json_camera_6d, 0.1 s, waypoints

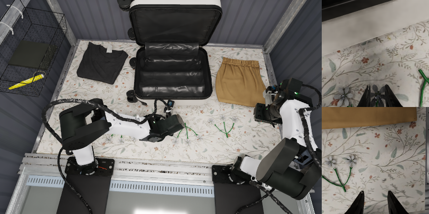R 417 46 821, 5 25 97, 97 21 -11, 34. L 29 61 898, 21 -21 95, 94 31 -14, 22. Camera 862, 0 -47 -88
{"right": {"position": [0.417, 0.046, 0.821], "rotation": [0.229, -0.946, 0.231, 0.972, 0.210, -0.106], "gripper": 0.034}, "left": {"position": [0.029, 0.061, 0.898], "rotation": [0.266, -0.926, -0.267, 0.940, 0.310, -0.139], "gripper": 0.022}}

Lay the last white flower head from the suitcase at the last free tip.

{"right": {"position": [0.418, 0.047, 0.820], "rotation": [0.224, -0.947, 0.229, 0.973, 0.204, -0.108], "gripper": 0.035}, "left": {"position": [0.031, 0.058, 0.901], "rotation": [0.242, -0.929, -0.281, 0.946, 0.290, -0.143], "gripper": 0.018}}
